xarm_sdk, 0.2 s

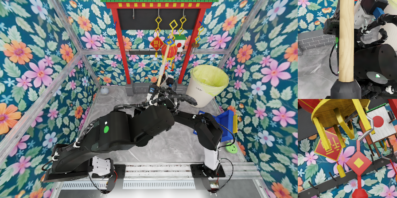R 449 -24 406, 87 -18 46, 2 -92 -39, 14. L 204 41 441, 86 -26 -43, -29 -96 -1, 24. Camera -46 62 799, 62 0 -78, 0 -100 0
right.set_servo_cartesian([449.3, -24.4, 405.7, -40.0, -53.2, -145.0])
right.set_gripper_position(131)
left.set_servo_cartesian([203.7, 40.8, 441.4, -178.8, -64.3, -17.8])
left.set_gripper_position(224)

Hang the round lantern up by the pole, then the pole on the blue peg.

right.set_servo_cartesian([450.2, -15.3, 400.7, -39.2, -53.7, -145.2])
right.set_gripper_position(0)
left.set_servo_cartesian([203.4, 40.7, 441.3, -179.1, -64.2, -17.7])
left.set_gripper_position(0)
